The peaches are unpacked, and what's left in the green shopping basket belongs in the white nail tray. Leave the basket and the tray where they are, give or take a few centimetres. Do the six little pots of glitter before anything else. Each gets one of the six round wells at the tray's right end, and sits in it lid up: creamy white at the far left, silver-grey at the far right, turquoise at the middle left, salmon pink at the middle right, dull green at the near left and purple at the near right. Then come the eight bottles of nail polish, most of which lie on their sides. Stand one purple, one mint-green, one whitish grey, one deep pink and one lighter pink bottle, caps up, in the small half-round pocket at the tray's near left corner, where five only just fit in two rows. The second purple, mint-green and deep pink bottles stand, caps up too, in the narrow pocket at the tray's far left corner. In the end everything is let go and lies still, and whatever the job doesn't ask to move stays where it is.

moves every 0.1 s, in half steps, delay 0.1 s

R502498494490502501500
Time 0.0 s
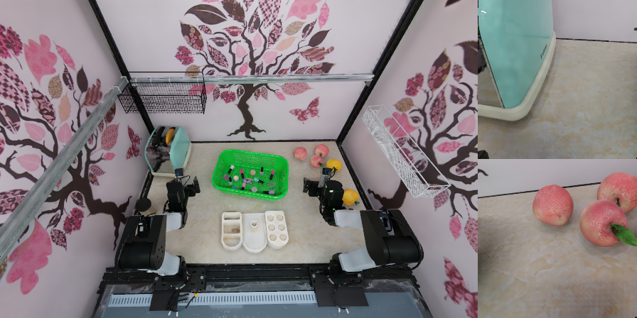C550 R588695387500537593600508496095 L433690387490532594599501511094

R503496488482504502500
R502452494483510508500
R499402504489516512500
R446394519485514519490
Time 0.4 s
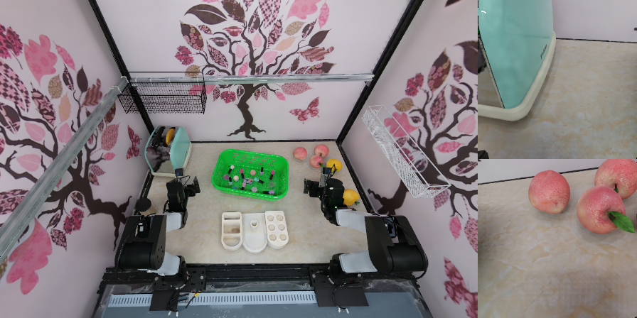C550 R589690386503544590599509493095 L433690387490532594599501511094

R392418521473506523490
R347472509458502520482
R343510494448504516487
R348534472442506507481
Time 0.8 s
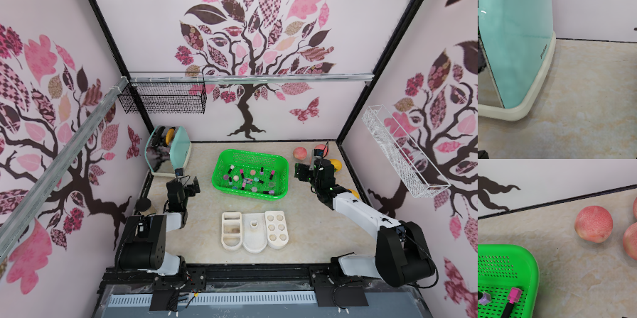C550 R564675392493552585598519496073 L433690387490532594599501511094

R353534461444508501487
R355528451447508493481
R358524446450506485487
R373528449451506477489
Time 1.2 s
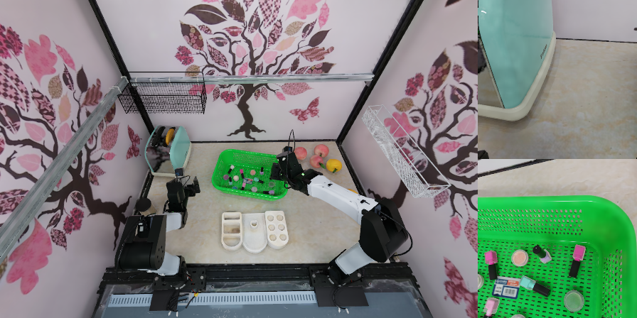C550 R534678388489572569598518496048 L433690387490532594599501511094

R389532454452506470495
R416532468461508469500
R436530474468508469500
R463526476478506476500
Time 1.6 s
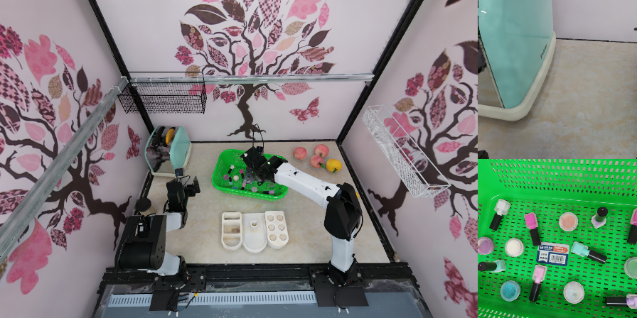C550 R511681385495584554600508496043 L433690387490532594599501511094

R477520480485504480500
R498512482491504484500
R505504489496504488500
R510502492498504492500
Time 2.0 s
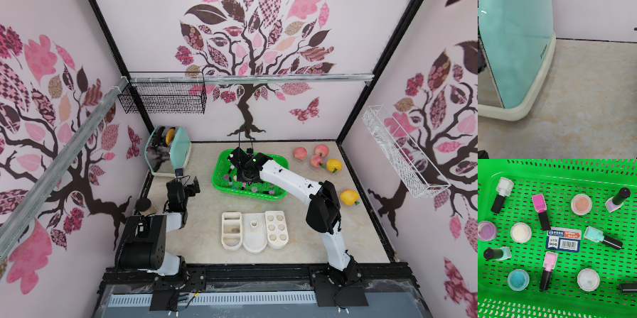C550 R507684383500587549600502495043 L433690387490532594599501511094

R508500496500504493500
R507498497502504494500
R506498499502504494500
hold
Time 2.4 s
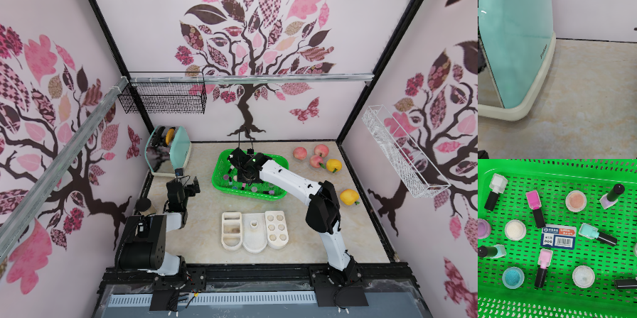C550 R508683383502587549600501494043 L433690387490532594599501511094

hold
hold
hold
hold
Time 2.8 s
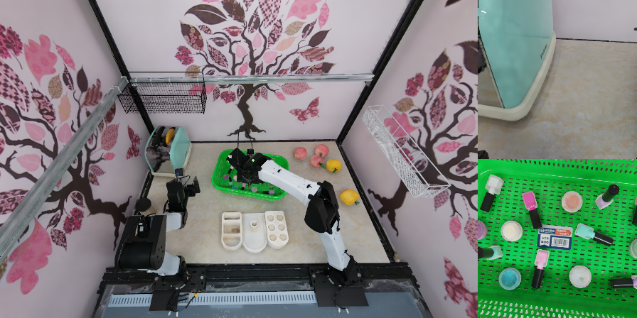C550 R508684383504587549600499493043 L433690387490532594599501511094

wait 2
R502488501499502504500
R507476504498504506500
R543484512497516508500
R578498521493526510500
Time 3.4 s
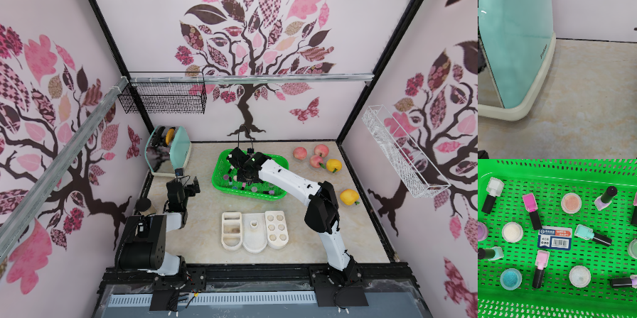C550 R508681383504587549600500492043 L433690387490532594599501511094

R621536524487540508500
R647550529488550511500
R625554526491554513505
R589556521494552516505
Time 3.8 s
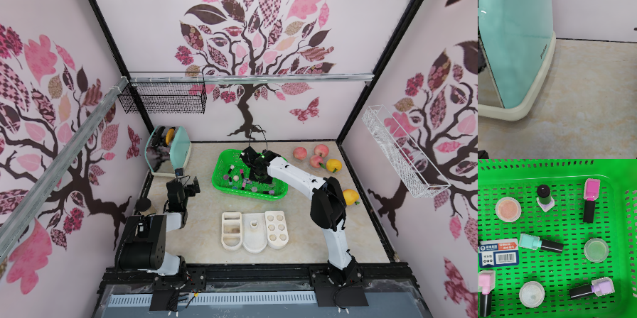C550 R531693387518591538595495468045 L433690387490532594599501511094

R544552520496546517500
R520558513494540513500
R510562507492528509500
R506560502491520506500
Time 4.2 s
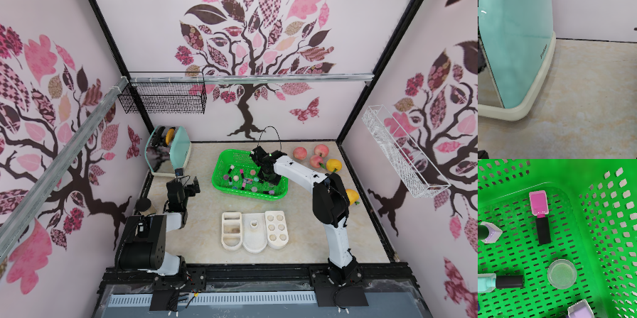C550 R536702390522592532586497450048 L433690387490532594599501511094

R506534499494512506500
R504514501498508506500
R507508500497506505500
R508508498497504505500
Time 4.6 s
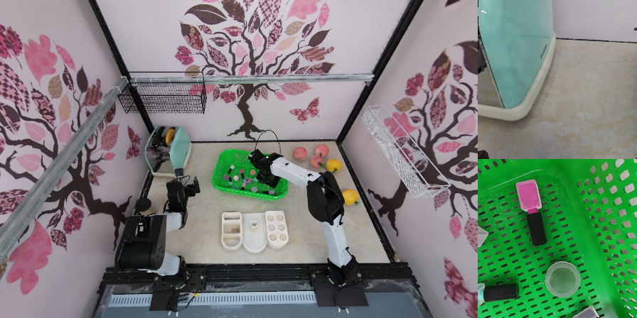C550 R536705390522592531584498446048 L433690387490532594599501511094

R508508498496504502500
R508508498
R507508497
R505508496
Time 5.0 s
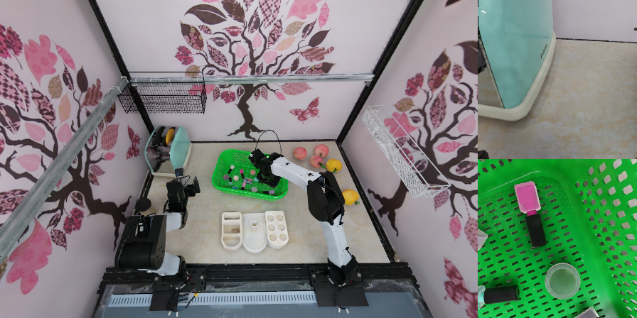C550 R536705390522593530583499445048 L433690387490532594599501511094

R503506495
R503506495
R503506495
R502504497
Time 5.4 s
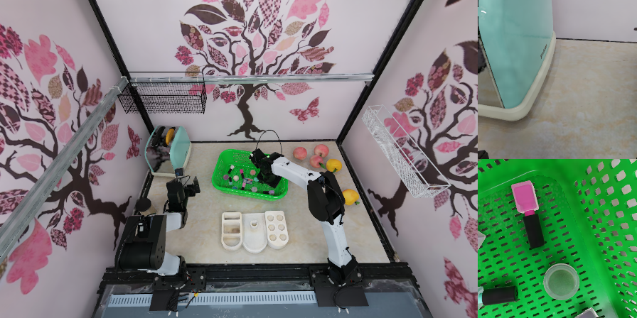C550 R537705390521593529583498445048 L433690387490532594599501511094

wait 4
R505510511502500501500
R510522524505500503500
R512538525503502502500
R512548522
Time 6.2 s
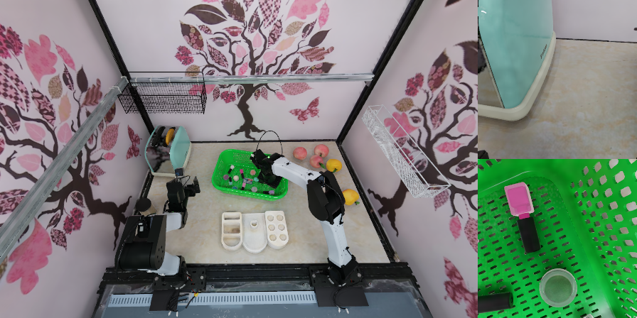C550 R539708391522593529582498443048 L433690387490532594599501511094

R503546514
R497540505502496501500
R493520507
R491506511503494502500
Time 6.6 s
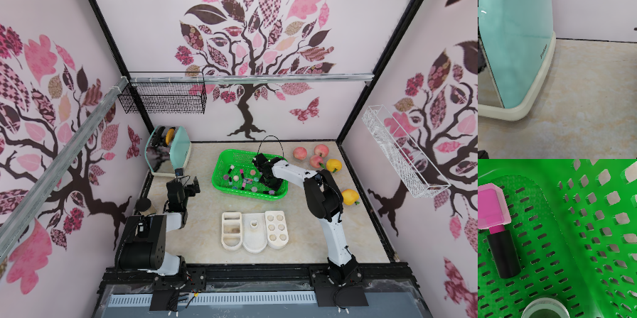C550 R540716391523593527581497442048 L433690387490532594599501511094

R492498509503494502500
R493498507
R494498506
R494498506
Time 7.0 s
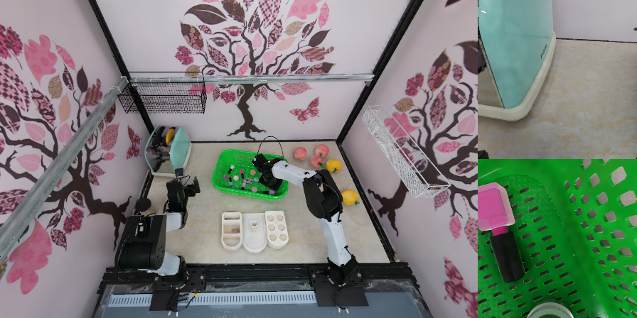C550 R540716392522593529582498443048 L433690387490532594599501511094

R495498504
R496498502
hold
hold
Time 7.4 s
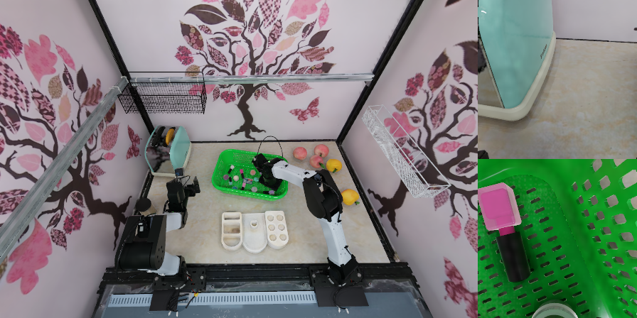C550 R539716392521593529583499444048 L433690387490532594599501511094

hold
hold
R500500500500502500472
R501500498500500500472
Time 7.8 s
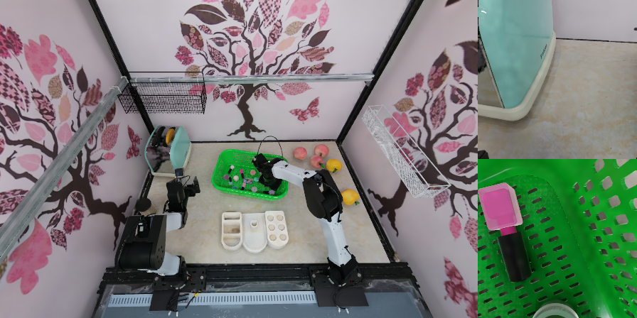C550 R539716392521593529583499444035 L433690387490532594599501511094

R503502495497500498486
R507504490495500497494
R504482486491494496494
R504460483489488495494
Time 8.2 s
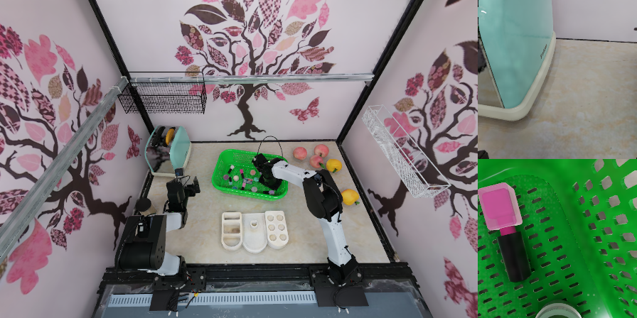C550 R540716392522594528584497445027 L433690387490532594599501511094

R497414483488470497504
R489374488490458501500
R483336472496442507500
R480306451501432510500
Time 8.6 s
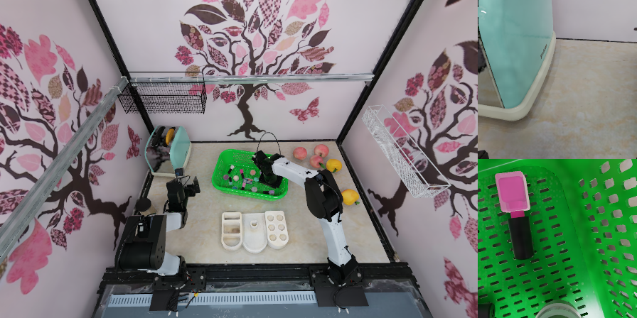C550 R538707391518595525591493459027 L433690387490532594599501511094

R477314408505426511500
R472336380506426509500
R463392347504426505500
R458436330501428503500
